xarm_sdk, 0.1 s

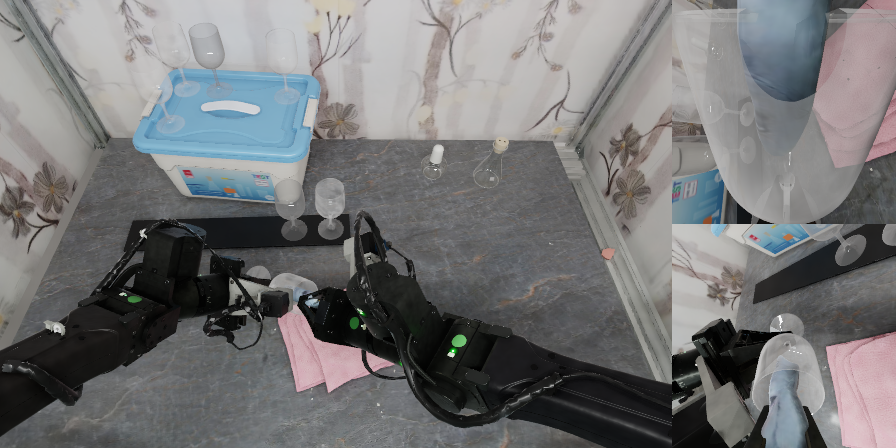R 243 41 164, 49 69 -53, 14 -66 -73, 21. L 302 120 106, 46 -61 -64, -78 6 -62, 6. Camera -6 -2 712, 58 2 -81, 2 -100 -1
right.set_servo_cartesian([242.7, 41.2, 164.5, -125.9, -25.1, -18.6])
right.set_gripper_position(190)
left.set_servo_cartesian([301.6, 120.1, 106.2, -136.1, -27.0, -118.0])
left.set_gripper_position(59)

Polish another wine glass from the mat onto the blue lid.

right.set_servo_cartesian([241.6, 37.9, 162.3, -126.1, -25.0, -18.7])
right.set_gripper_position(0)
left.set_servo_cartesian([303.0, 120.6, 107.5, -135.9, -27.0, -117.2])
left.set_gripper_position(0)
